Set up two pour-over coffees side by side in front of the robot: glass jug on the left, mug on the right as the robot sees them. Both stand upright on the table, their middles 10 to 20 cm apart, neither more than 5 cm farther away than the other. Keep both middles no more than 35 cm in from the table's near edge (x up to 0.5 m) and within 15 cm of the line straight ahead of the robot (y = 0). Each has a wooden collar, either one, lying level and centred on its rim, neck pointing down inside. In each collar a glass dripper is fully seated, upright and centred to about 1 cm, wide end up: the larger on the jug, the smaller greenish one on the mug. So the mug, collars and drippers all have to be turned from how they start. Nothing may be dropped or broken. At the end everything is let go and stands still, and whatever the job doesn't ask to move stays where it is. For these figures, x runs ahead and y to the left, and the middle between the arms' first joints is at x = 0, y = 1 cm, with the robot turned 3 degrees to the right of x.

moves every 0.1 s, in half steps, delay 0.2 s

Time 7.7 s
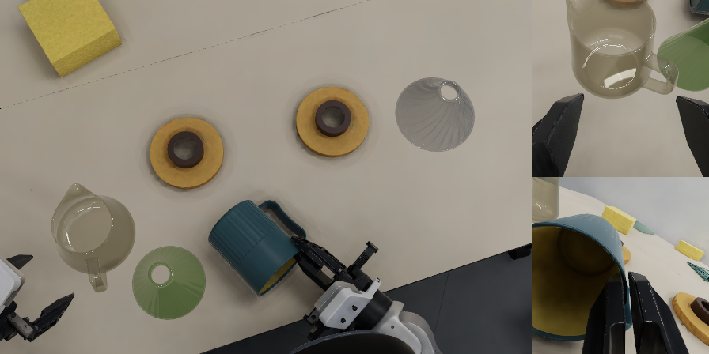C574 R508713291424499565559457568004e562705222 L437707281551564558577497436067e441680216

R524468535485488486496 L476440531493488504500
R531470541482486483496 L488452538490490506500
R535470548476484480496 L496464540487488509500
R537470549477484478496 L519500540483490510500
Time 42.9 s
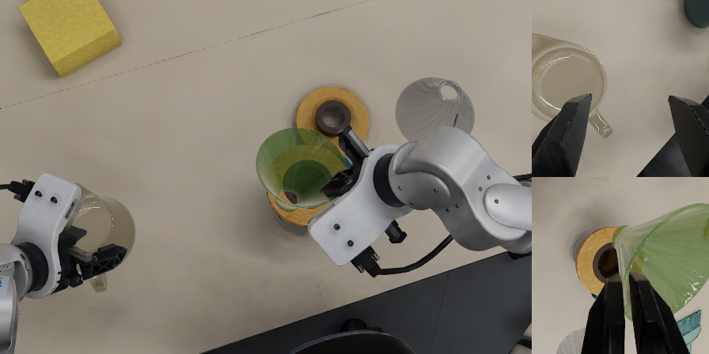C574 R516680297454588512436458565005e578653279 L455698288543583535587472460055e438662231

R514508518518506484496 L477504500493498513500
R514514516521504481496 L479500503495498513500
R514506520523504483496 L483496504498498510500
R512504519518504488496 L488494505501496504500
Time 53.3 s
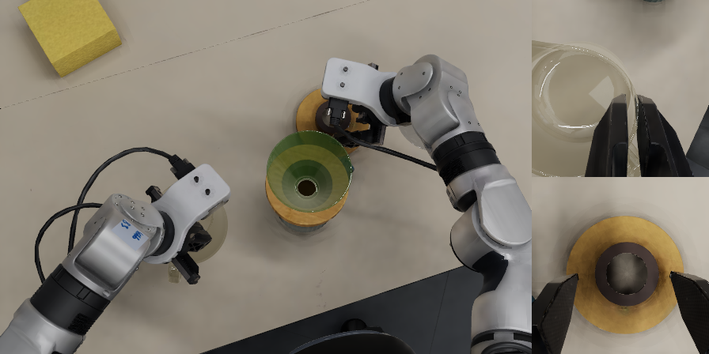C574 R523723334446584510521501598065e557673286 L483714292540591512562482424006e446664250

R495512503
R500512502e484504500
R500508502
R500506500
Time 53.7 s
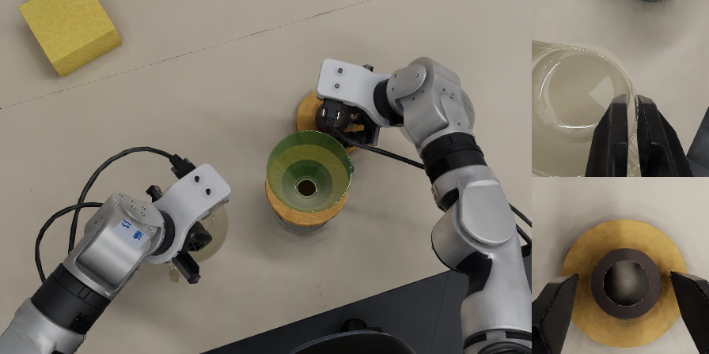C574 R522726335446584511522501598065e552673286 L483714292540591512562482424006e446664250

hold
hold
hold
hold
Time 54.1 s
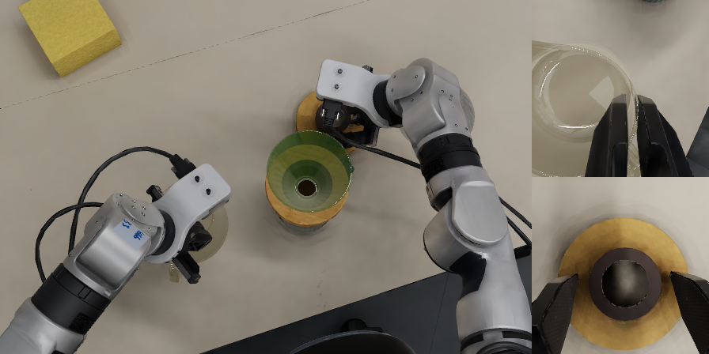C574 R522726335446584511522501598065e551673286 L483714292541591512562482423006e446664250

hold
hold
hold
R502500500500500500460 L500502498499500498529
R500500500500500500460 L499502498499500498529
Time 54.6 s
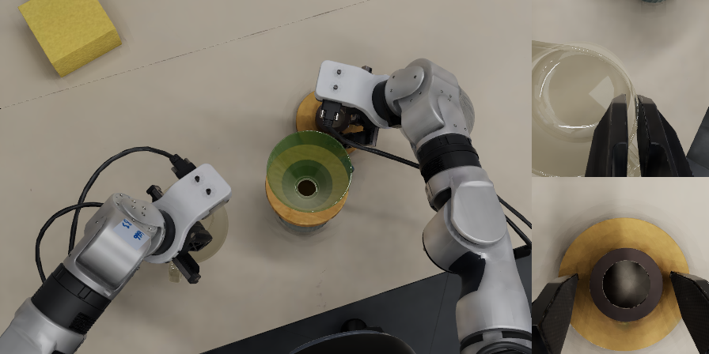C574 R522727335447584511521501598065e550673286 L483714292541591512562482423006e446664250

R500500500500500500460 L500500500500500500520
R500500500500500500460 L498498501
R500500500500500500460
R500500500500500500460
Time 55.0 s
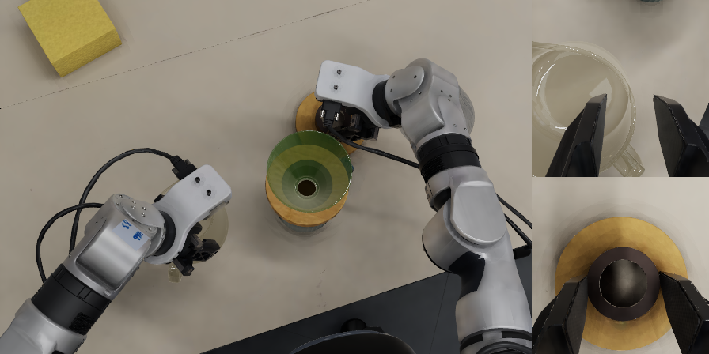C574 R522727335447584511521501598048e550673286 L484714292541590511562481424033e446665250

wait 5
R500486500 L494488499
R500474502 L488476497
R492442506502504507490 L489452501502500492500
R487418511500508515490 L493438504503502486500
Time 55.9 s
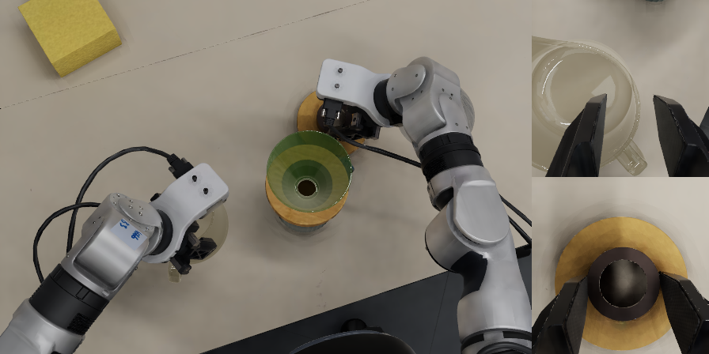C574 R522725335447584511521501598048e552672286 L482713292540591512563482424033e446663250

R481408518501512521490 L506440516507502481500
R476412521502514525490 L516448527512502478500
R480416524501516527490 L523456533513502474500
R479410528500518531490 L531448541517502467500
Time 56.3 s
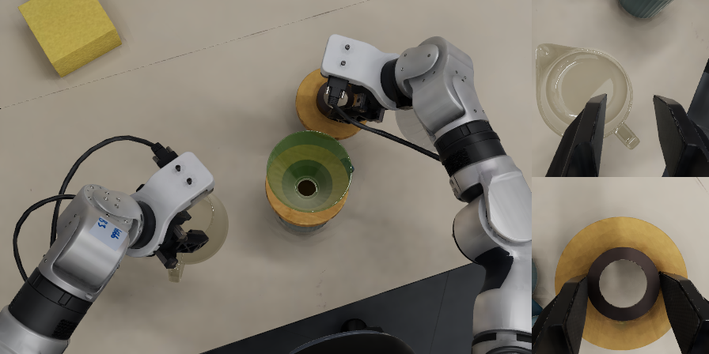C574 R521712338443581515526501597048e557668287 L482703293547587514561479423033e444659248

R478404530501520537490 L537440549520502462500
R481420518494516542490 L541438552521502458500
R484438506489512543490 L541440550522504456500
R486452497487508544490 L534448544522504456500
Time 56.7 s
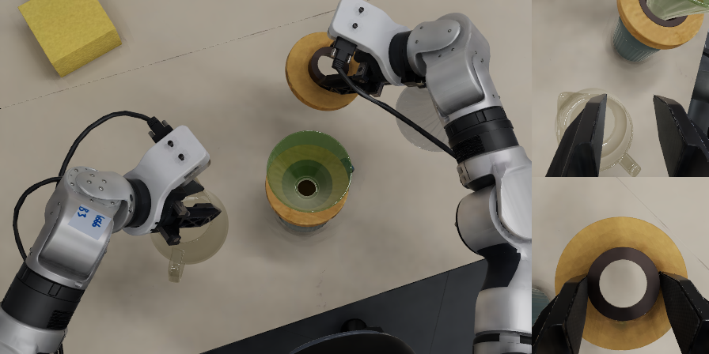C574 R518697342432570522536506593048e557663287 L486695301562575522556476421033e445660249

R486458488484502546490 L529454538522502456500
R487462486484500546490 L527460534522502456500
R486462488484502547490 L525462531523502456500
R487462486484502547490 L523464531523502456500
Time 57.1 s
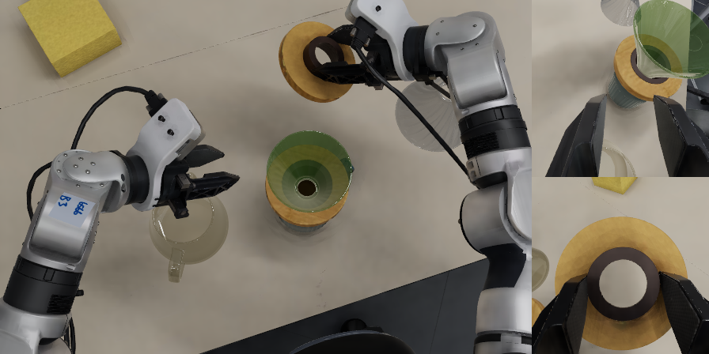C574 R516690342418553520537523590048e558663287 L492688308579554528549471418033e447664251

R489458487484502547490 L521462530523502456500
R487456486486500546490 L519462530525502457500
R487454486486500546490 L519462530525502457500
R489456487486502546490 L518462527523500456500
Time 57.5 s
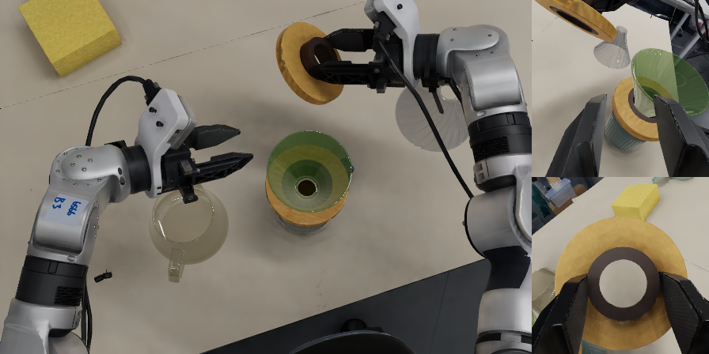C574 R514686339407533517530541586048e560666287 L496684313590529533541470414033e449670253

R489454487486502548490 L518464527523500456500
R491452487486502548490 L514466526523500458500
R491450487486500548490 L512468526522500462500
R491456487490500541490 L506476516515500473500
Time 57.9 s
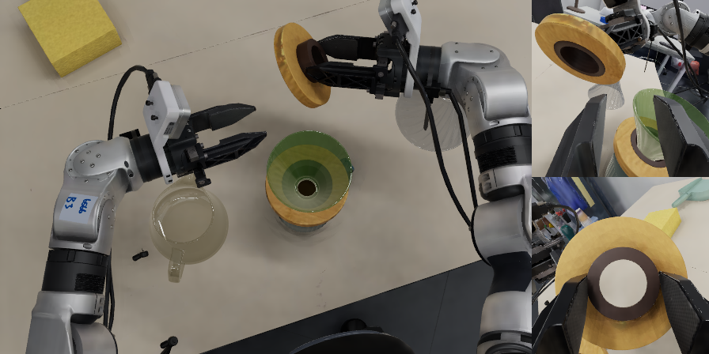C574 R512682337402511517520556581048e562670285 L500679318594501534533471410033e454677255

R492460490491500535490 L502484509511500482500
R496462493494500532490 L503484505507502487500
R497470495497500522490 L506488501506502493500
R501476496498502516490 L506488500503502495500
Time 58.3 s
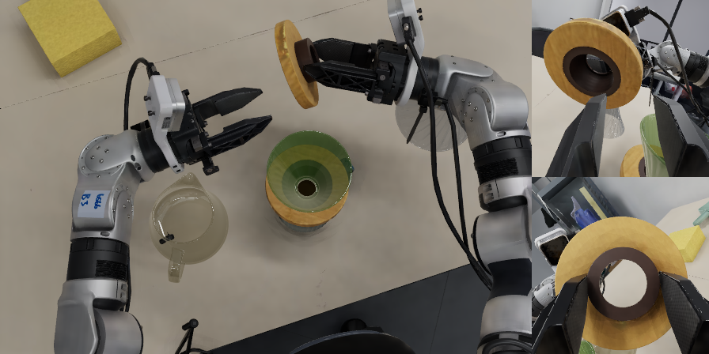C574 R511677335402491517508565576048e564674284 L501676321593485534530473408033e459679258

R499478496498500516490 L505490497
R501480496498500514490 L505490497
R502484499502500509490 L507492496
R504488501500500506490 L507492496
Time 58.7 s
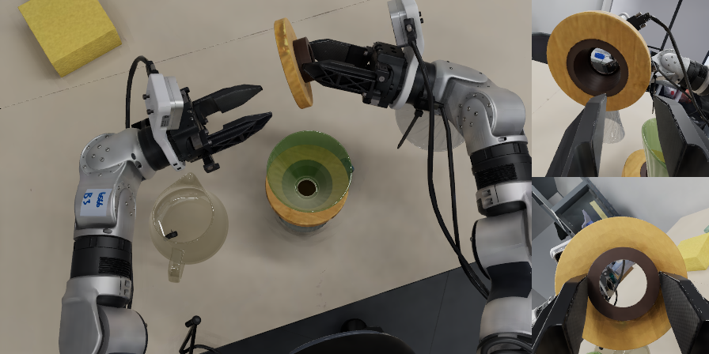C574 R510675334403484518503567574048e564676283 L500676322592483535530474408033e460680259

R502488500 L507494496
R502488500
R502490499
R500492498
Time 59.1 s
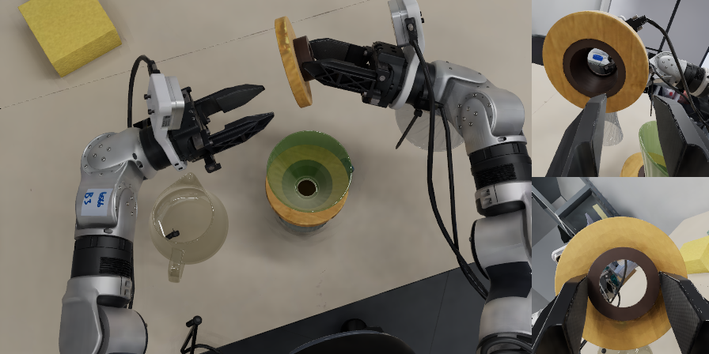C574 R510675334403483518501568574048e564676283 L501675322592482534528474408033e460680259

R500496500
hold
hold
hold
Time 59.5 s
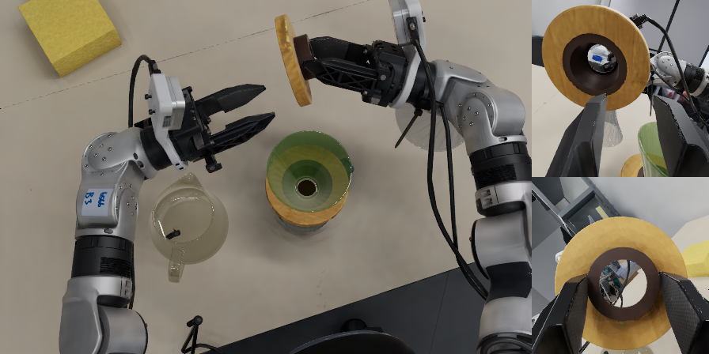C574 R510673334403481518500567574048e564676283 L501675322592481533528474408033e460680259

hold
L506496501500502500519
L513490505502502500519
L526484511502502500510
L534482513500502500500
L524488510
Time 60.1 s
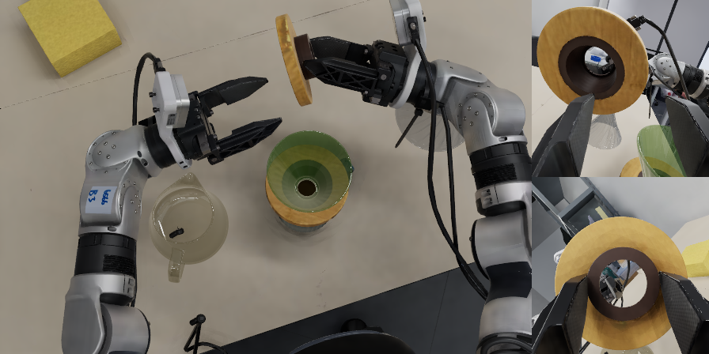C574 R510673334403481518500567574048e564676283 L503674322593481532527475407051e460679260

L520494509
L522494510
L524494510
L516496508
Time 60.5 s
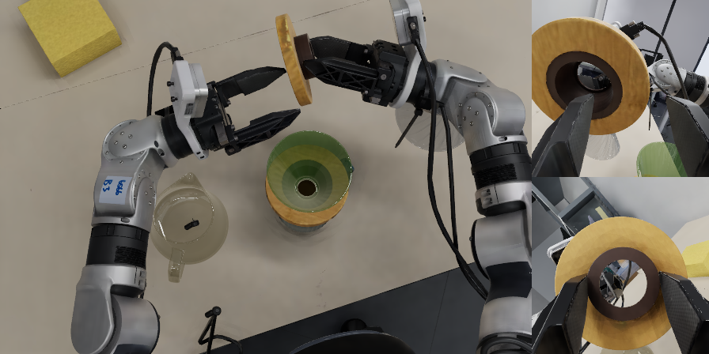C574 R510673334403481518500567574048e564676283 L508671324593480531526475407051e463678262

L513498507
L513498505
L515496506
L515496506
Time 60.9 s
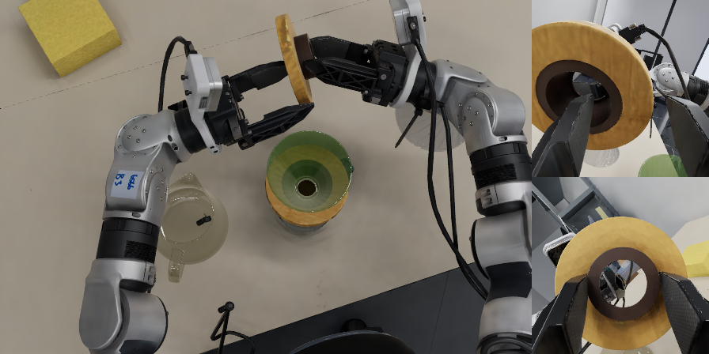C574 R510673334403481518500567574048e564676283 L511671325593480532526474407051e465678263

L513498505
L511498505
L507500504
L503500503
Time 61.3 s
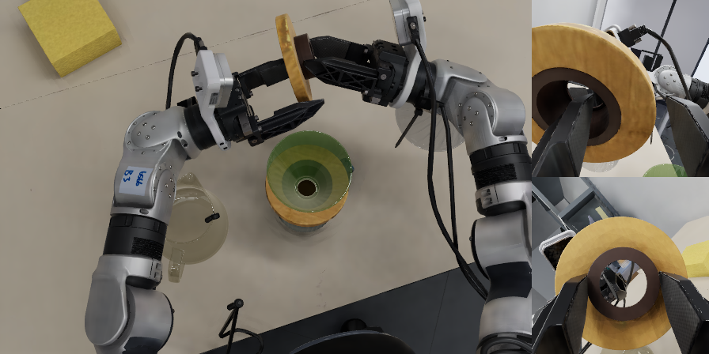C574 R510673334403481518500567574048e564676283 L514670325593480532526474407051e466677264

hold
hold
hold
hold
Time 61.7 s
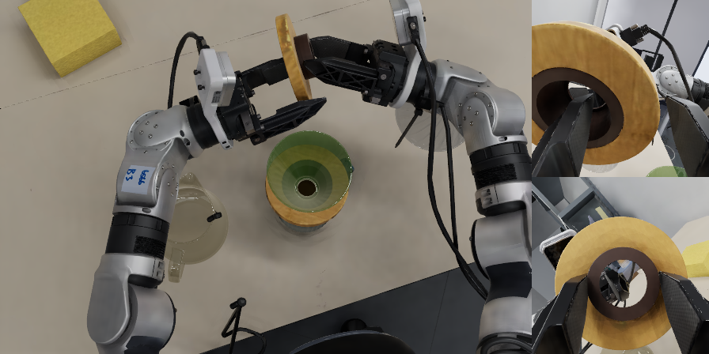C574 R510673334403481518500567574048e564676283 L514670326593480532526474407051e467677264

hold
hold
hold
L500498500502502499460
